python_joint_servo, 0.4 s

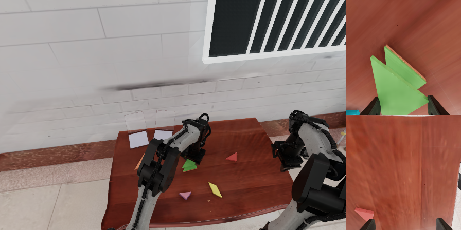R joints -25 101 85 -75 0 63, 289 -365 134, -1 1 -100, -100 -4 1, 66. L joints -33 126 101 -65 0 -3, 355 -2 49, 1 0 -100, -50 -86 0, 53. Camera -93 75 824, 70 1 -71, -1 -100 -2
right.servo_j([-0.433, 1.758, 1.487, -1.309, 0.000, 1.093])
right.gripper.move(0.066)
left.servo_j([-0.580, 2.197, 1.769, -1.135, -0.002, -0.053])
left.gripper.move(0.053)

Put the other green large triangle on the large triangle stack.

right.gripper.move(0.067)
left.servo_j([-0.585, 2.204, 1.749, -1.113, 0.004, -0.059])
left.gripper.move(0.048)
